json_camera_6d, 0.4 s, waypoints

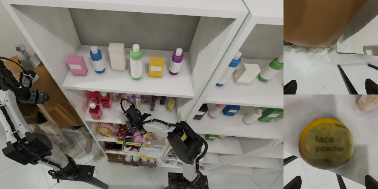R -31 181 991, -12 15 98, 94 -31 16, 87. L -508 13 770, 4 11 99, 100 7 -5, 94. Camera 1315, 2 -57 -82
{"right": {"position": [-0.031, 0.181, 0.991], "rotation": [-0.331, -0.937, 0.108, 0.937, -0.312, 0.159], "gripper": 0.087}, "left": {"position": [-0.508, 0.013, 0.770], "rotation": [0.077, -0.991, 0.111, 0.996, 0.072, -0.047], "gripper": 0.094}}

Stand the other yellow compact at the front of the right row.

{"right": {"position": [-0.043, 0.161, 0.976], "rotation": [-0.308, -0.951, 0.032, 0.929, -0.294, 0.225], "gripper": 0.087}, "left": {"position": [-0.508, 0.013, 0.769], "rotation": [0.077, -0.991, 0.110, 0.996, 0.072, -0.047], "gripper": 0.094}}
